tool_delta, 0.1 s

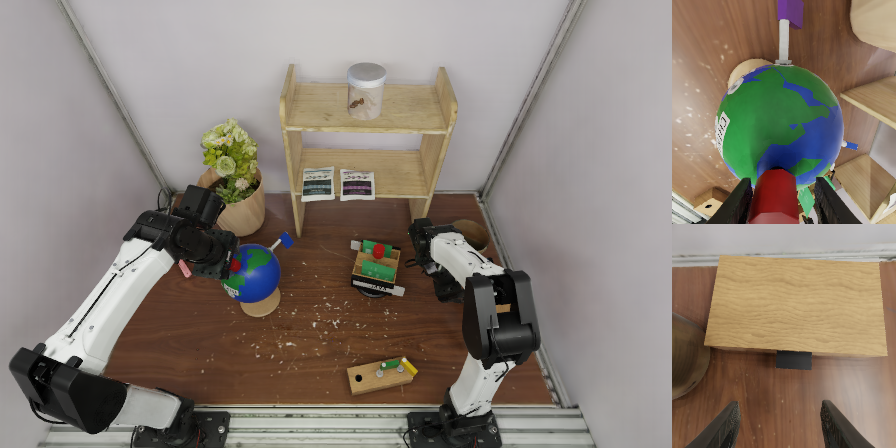R 324 795 435, 61 79 0, -3 2 -100, 57. L -241 650 425, 18 92 34, 17 -37 91, 47. Camera 883, 0 77 64, 100 0 0

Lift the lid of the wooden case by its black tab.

R499510520493505502501 L500496494501500500501
